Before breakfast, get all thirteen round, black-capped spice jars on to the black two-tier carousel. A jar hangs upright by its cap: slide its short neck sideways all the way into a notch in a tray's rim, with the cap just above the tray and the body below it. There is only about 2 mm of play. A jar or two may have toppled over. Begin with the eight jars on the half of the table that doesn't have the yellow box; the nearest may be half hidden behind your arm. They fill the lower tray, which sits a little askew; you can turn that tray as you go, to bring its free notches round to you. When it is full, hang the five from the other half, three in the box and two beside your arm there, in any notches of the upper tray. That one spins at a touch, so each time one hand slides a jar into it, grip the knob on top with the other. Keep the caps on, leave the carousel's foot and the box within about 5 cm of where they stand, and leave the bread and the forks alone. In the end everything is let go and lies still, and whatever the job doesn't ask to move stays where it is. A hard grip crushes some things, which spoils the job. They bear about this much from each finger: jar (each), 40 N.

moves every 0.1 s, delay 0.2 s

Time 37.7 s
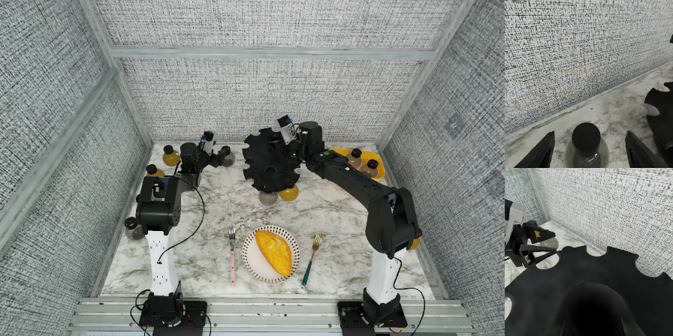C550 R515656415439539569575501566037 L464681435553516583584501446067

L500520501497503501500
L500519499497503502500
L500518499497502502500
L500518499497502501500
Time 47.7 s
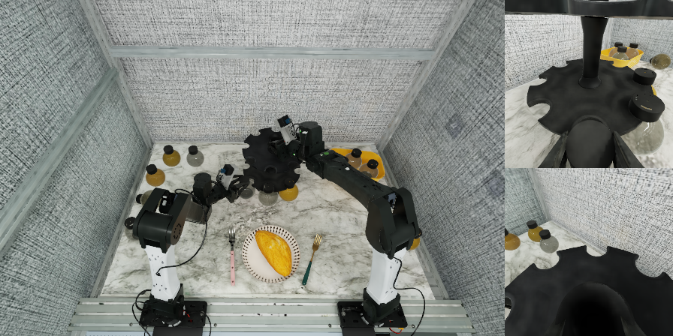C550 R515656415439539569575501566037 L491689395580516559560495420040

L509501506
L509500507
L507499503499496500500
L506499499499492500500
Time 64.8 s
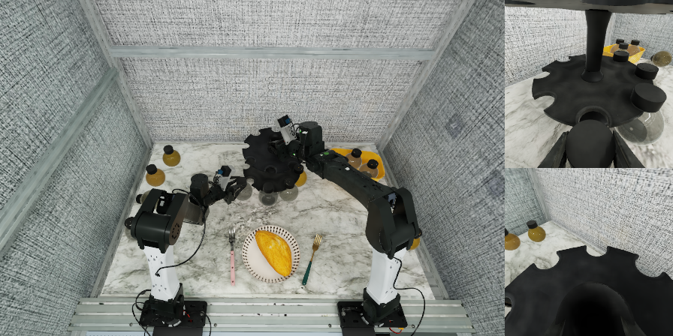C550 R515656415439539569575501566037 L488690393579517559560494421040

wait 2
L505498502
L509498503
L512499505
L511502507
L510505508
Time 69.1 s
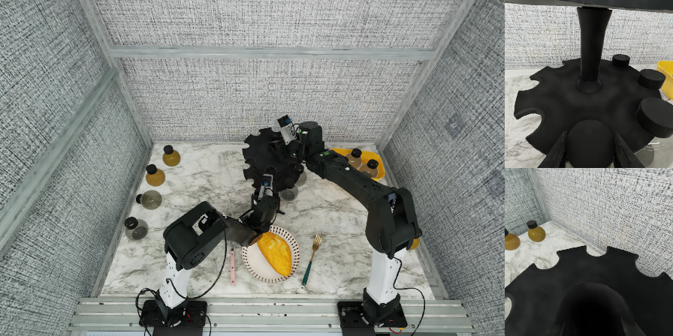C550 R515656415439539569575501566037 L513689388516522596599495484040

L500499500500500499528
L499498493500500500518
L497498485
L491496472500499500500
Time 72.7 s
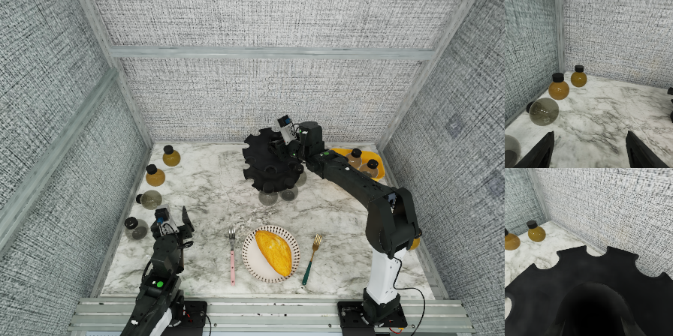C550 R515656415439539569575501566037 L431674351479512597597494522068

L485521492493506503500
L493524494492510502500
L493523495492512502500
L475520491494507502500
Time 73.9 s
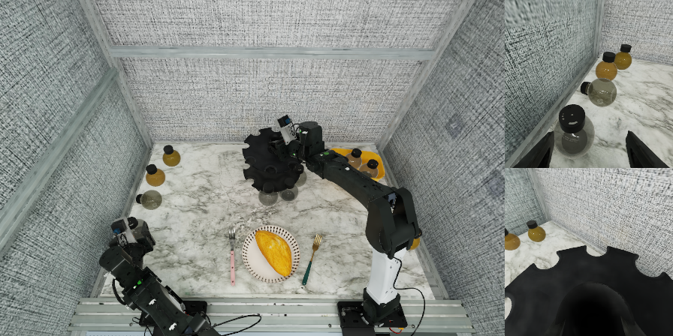C550 R515656415439539569575501566037 L399683343469523592594497533068

L487498502504506507500
L494490503505507509500
L496487505505506510500
L498489507504506509500
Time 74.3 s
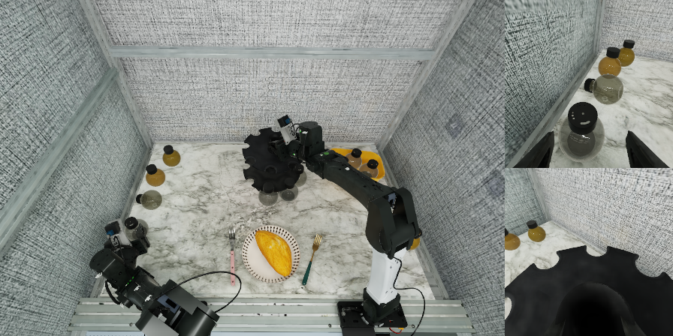C550 R515656415439539569575501566037 L393687342470524592594495533068

L498492508503505507500
L498494507503505506500
L499495507503504506500
L498494507503504506500
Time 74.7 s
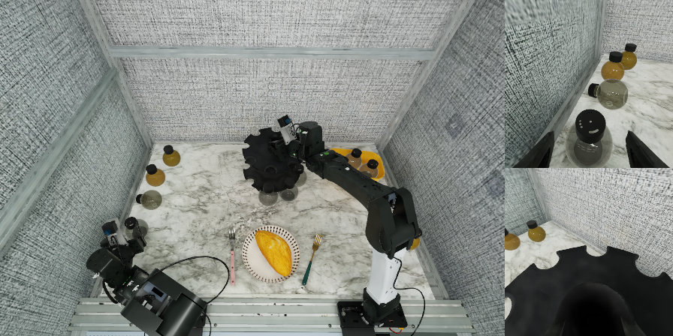C550 R515656415439539569575501566037 L390688344470523592595496532068

L498494507503504506500
L500494505503504505500
L502493504503504505500
L504492503502504505500
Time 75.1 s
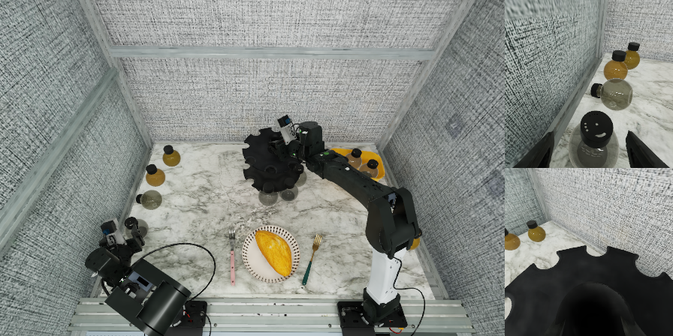C550 R515656415439539569575501566037 L388688345469522593595498532068

L505493502502504504500
L506495502501504503500
L506496502501504503500
L506496502501503502500
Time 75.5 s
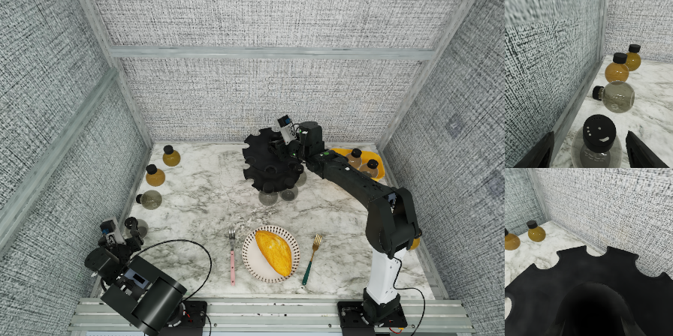C550 R515656415439539569575501566037 L388688345469521593595499532068

L505497501501503502500
L504498501
L504501501
L502502500
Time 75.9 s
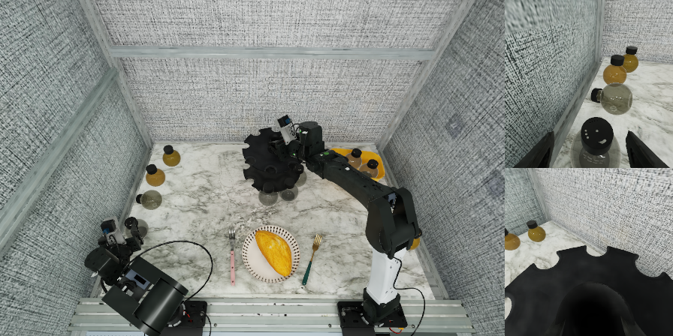C550 R515656415439539569575501566037 L389686345471519594596501529068

L501502500
L501503499
L501503499
L501503499
L501503499
L501503499
L501502499
L500502499
hold
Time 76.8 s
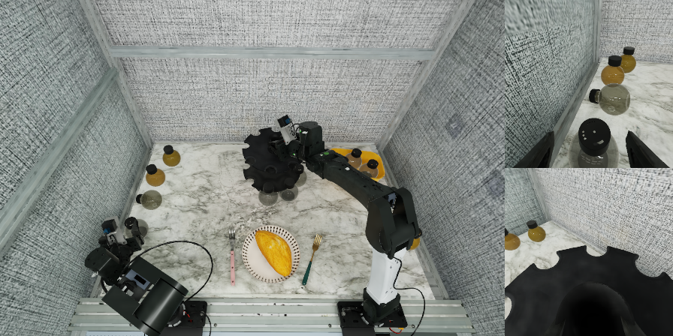C550 R515656415439539569575501566037 L389686345472519594596501529068

hold
L500506505
L500511510
L499515513
L495511511
L491502509503496503500
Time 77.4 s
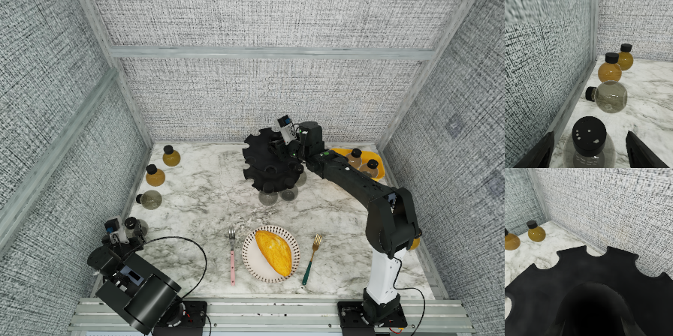C550 R515656415439539569575501566037 L391691348475522594597499526068

L491495506503496504500
L491495505503496503500
L492497505503496502500
L492502506502497500500
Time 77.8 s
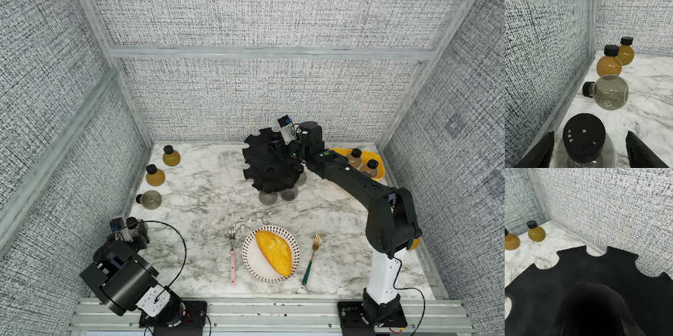C550 R515656415439539569575501566037 L390693350474520594596501526068

L492504506501497500500
L492501507502497501500
L492497506502497501500
L492495504502497501500
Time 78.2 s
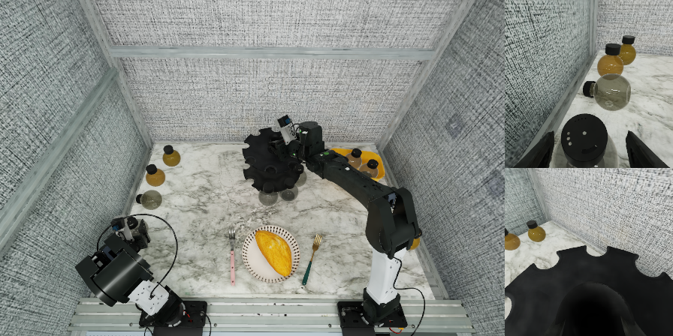C550 R515656415439539569575501566037 L390696351474521594596500527068

L491493503503497502500
L491493503503497501500
L492494503502497501500
L492495502
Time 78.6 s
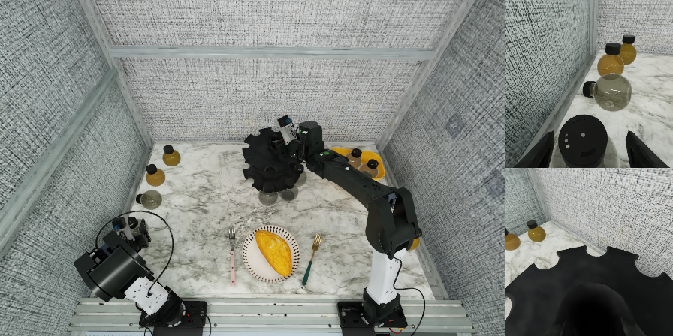C550 R515656415439539569575501566037 L390696352474520594596501527068

L494496502
L496497501
L498499501
hold
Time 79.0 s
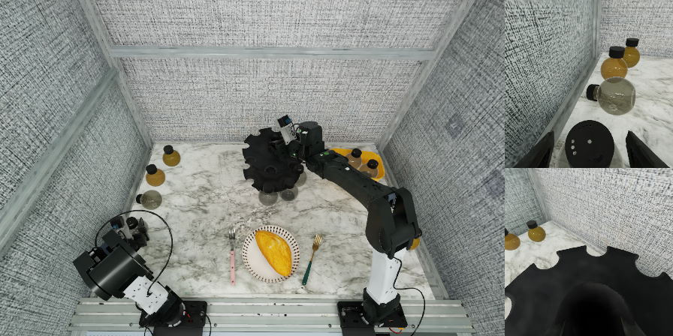C550 R515656415439539569575501566037 L388695352471519594596501529068

hold
hold
hold
hold
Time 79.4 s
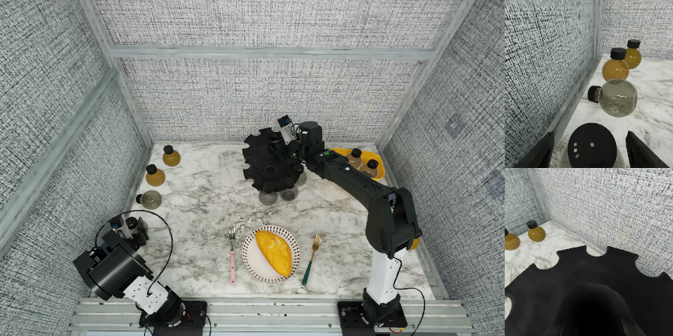C550 R515656415439539569575501566037 L388694353471519594596501530068

L501501500500501500495
L501501500500501500495
L501501500500501500490
L501500500500501500490
L501499500500501500490
L501499500500501500490
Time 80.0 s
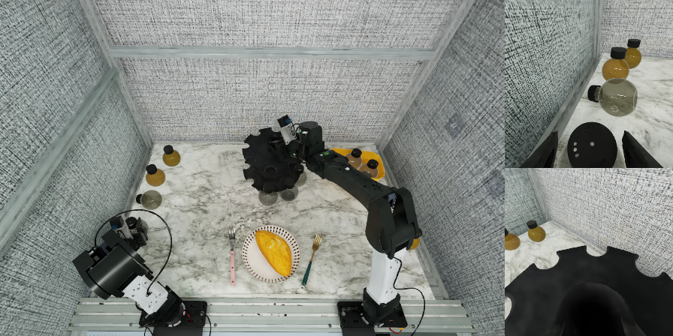C550 R515656415439539569575501566037 L388695353471519594596501530055

L501500500500501500490
L501500500500501500490
L501500500500500500490
L500500500500500500493
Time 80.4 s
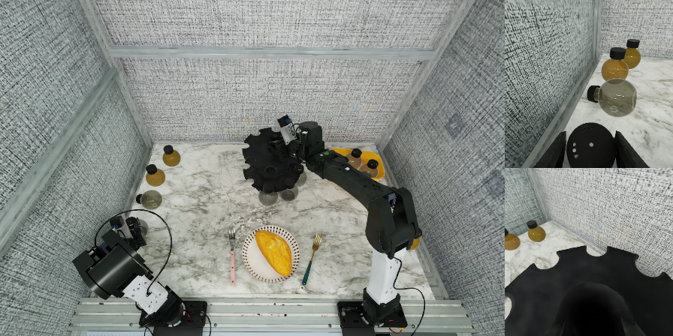C550 R515656415439539569575501566037 L389695353472519594596501529042

L500500500500500500494
L499500499500500500495
L500500500500500500495
L503493501500501500505
L506487502500502500500
L518483506500506499500
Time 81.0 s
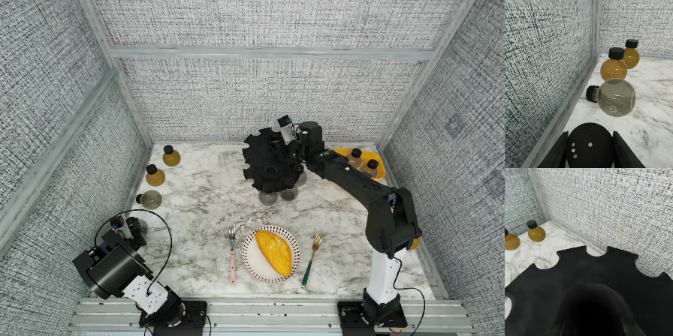C550 R515656415439539569575501566037 L389695353472519594596500528041

L530484512499509499500
L529496511498509496500
L531503511496509495500
L532508511496509495500
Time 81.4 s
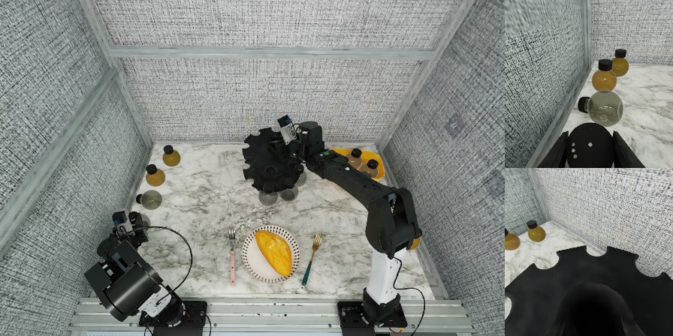C550 R515656415439539569575501566037 L397686356481516597598503519041

L538505514497511496500
L539503514498512497500
L538504513498512497500
L536504512498511497500
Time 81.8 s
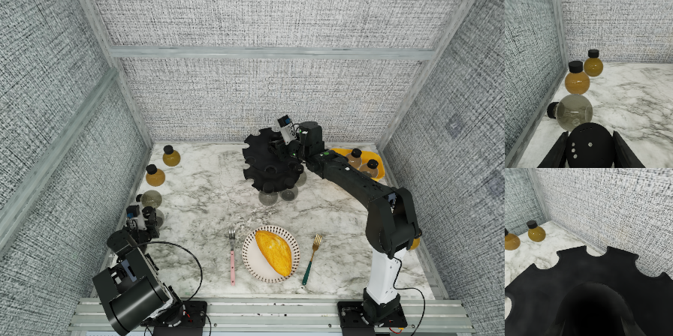C550 R515656415439539569575501566037 L410687361497518598600501503041

L536502513499512498500
L537501515499513498500
L532501514499512498500
L532499516500513499500
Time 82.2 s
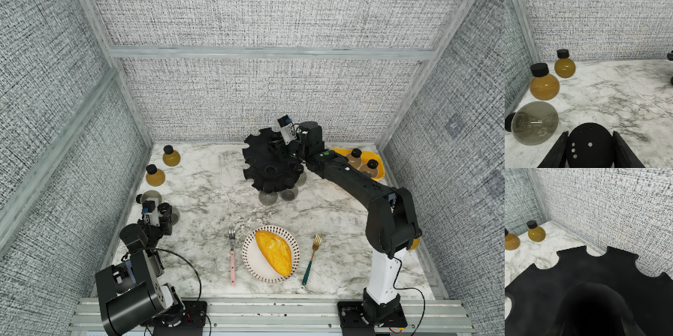C550 R515656415439539569575501566037 L422688365512519597599499488041

L534497516500514499500
L533496515501513499500
L535493515502515499500
L537494516501516498500
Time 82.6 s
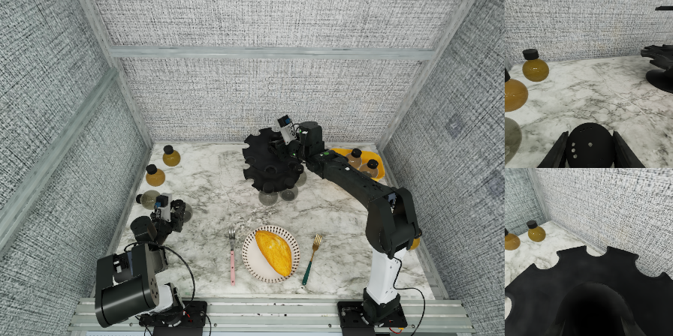C550 R515656415439539569575501566037 L434688369527520594596498472041

L534493515501515498500
L537492515502515499500
L539494514501516498500
L537496514500515498500
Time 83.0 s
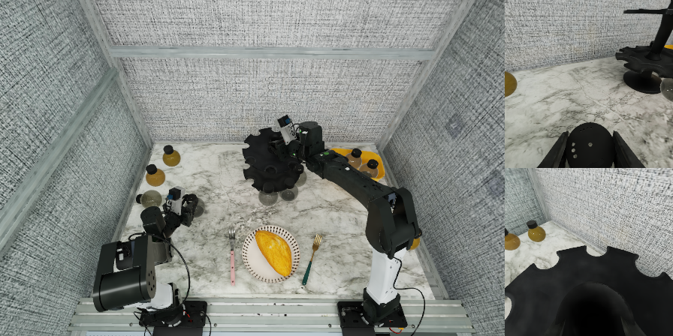C550 R515656415439539569575501566037 L444687374542519589590498457041

L538497514500516498500
L539498515500516498500
L541500514499516499500
L542503514499515499500
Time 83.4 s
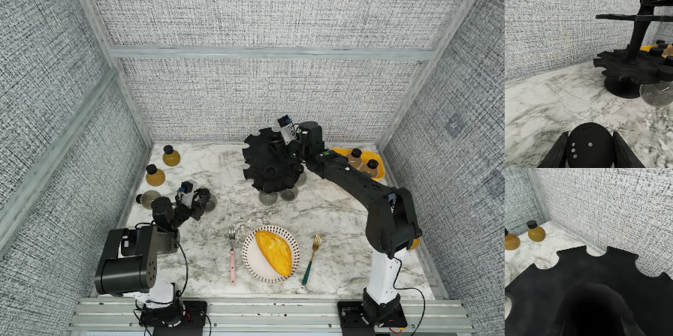C550 R515656415439539569575501566037 L457685379557518580582497442041

L542505514499515499500
L541509514498514499500
L539509514499513499500
L536507514500511499500
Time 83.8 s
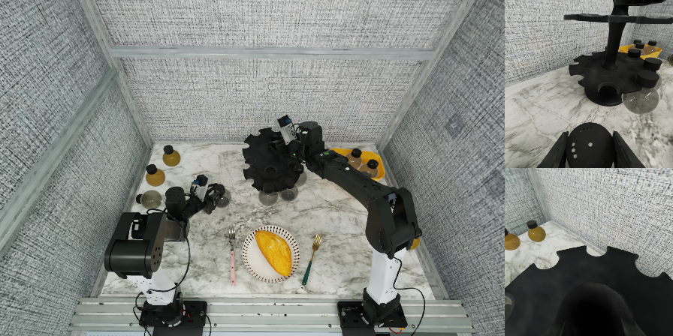C550 R515656415439539569575501566037 L472687385571518568570495428041

L531507512500509499500
L526505511500507499500
L518503508500505499500
L515501508501503499500
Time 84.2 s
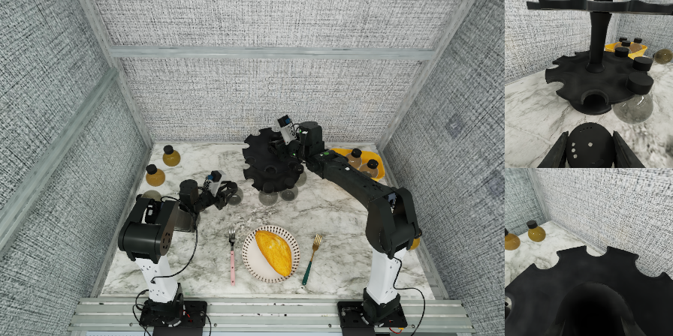C550 R515656415439539569575501566037 L481689388577518561563495422041

L512501507
L512502507
L510501508
L508501509
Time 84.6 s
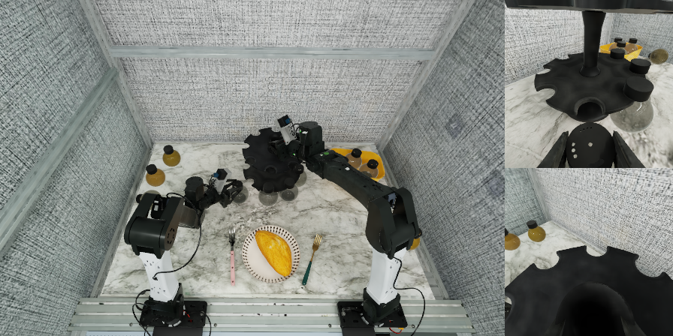C550 R515656415439539569575501566037 L485689390579518558560495420041

L507502510
L507502510
L505503508
L503504506
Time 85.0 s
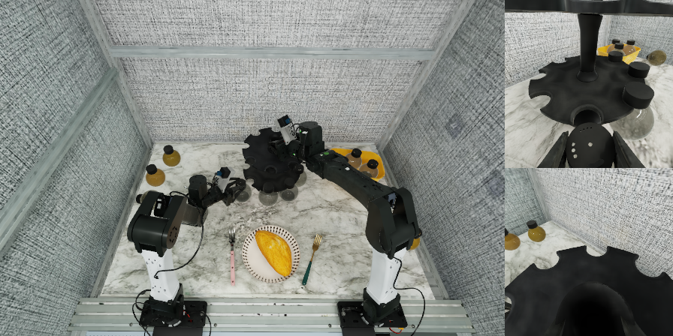C550 R515656415439539569575501566037 L488688391580517558559496419041

L501505505498497500500
L500505504498498500500
L500505504
L500505504
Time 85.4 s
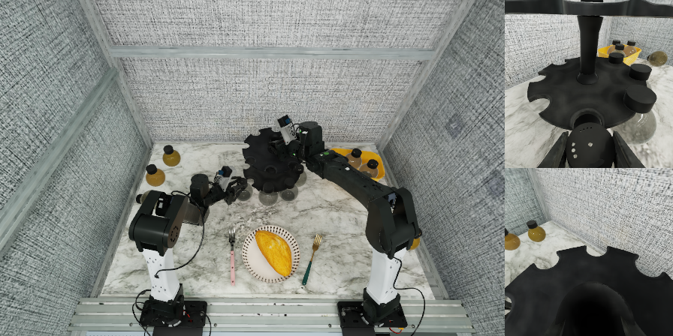C550 R515656415439539569575501566037 L489688392580517558559496420041

L500504503
L500503502
hold
hold
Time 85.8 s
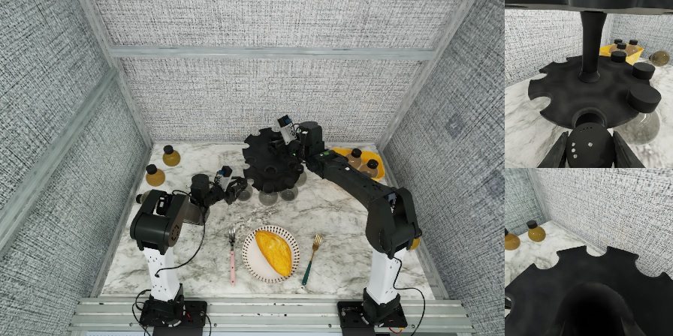C550 R515656415439539569575501566037 L489689393579517559560495420041

hold
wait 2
L504500503
L508500506
L511500508
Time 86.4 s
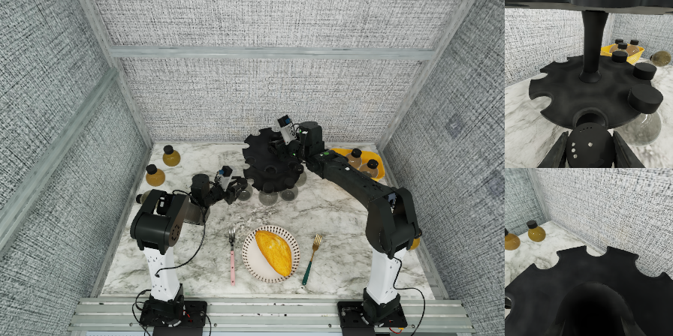C550 R515656415439539569575501566037 L489689393579517559560495420041

L511500508
L510502508
L509503508499500500500
L508503507
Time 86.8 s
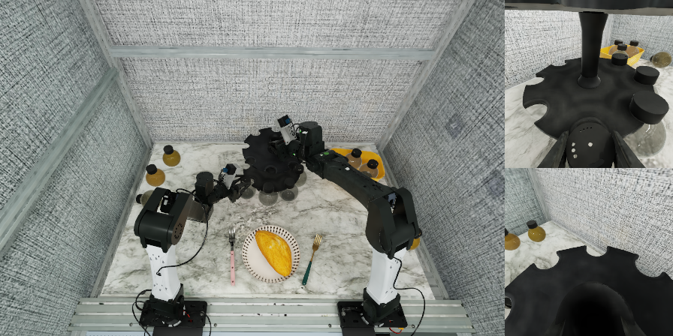C550 R515656415439539569575501566037 L493689396579517558560495420041

L508501507
L506500502500496500500
L506500498500493500500
L507500492499487500500
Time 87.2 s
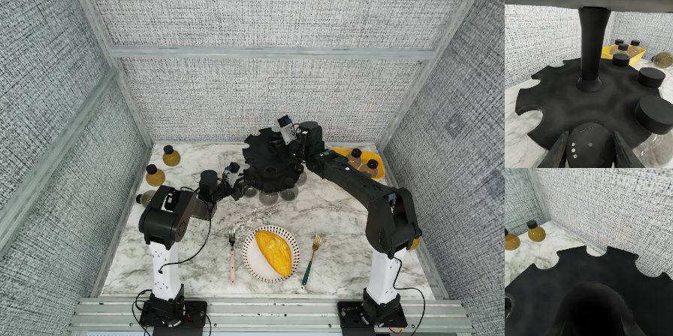C550 R515656415439539569575501566037 L496690398579518559561494421041

L508498487499483500500
L510497485499479500500
L511497485498477500500
L511497488498475500500
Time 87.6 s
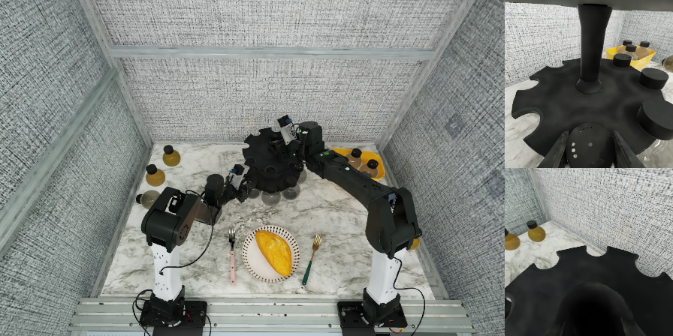C550 R515656415439539569575501566037 L500690394569519570572494431041

L510497490498474500500
L509497493498473500500
L505497495498471500500
R499500498 L495498500498477501500
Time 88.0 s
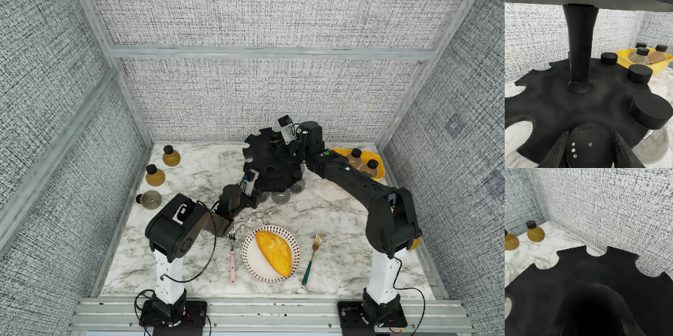C550 R516656415439539569576501566037 L509689389554519582584494446041

L492499503498477501500
L492499504498479501500
L494499503498479501500
L496499502499485501500
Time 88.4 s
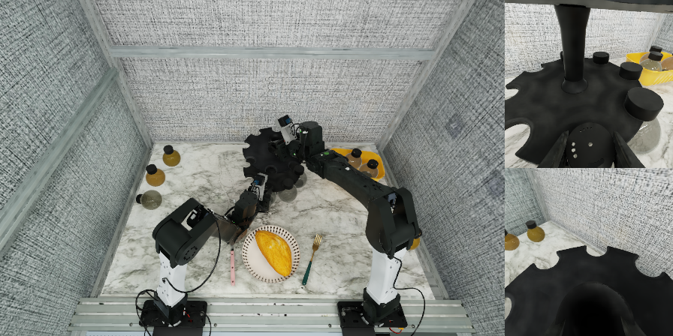C550 R516656415439539569576501566037 L511689389538521590592494462041

L496500502499487500500
L496500503500487500500
L498500502500486500500
L501500501499486501500
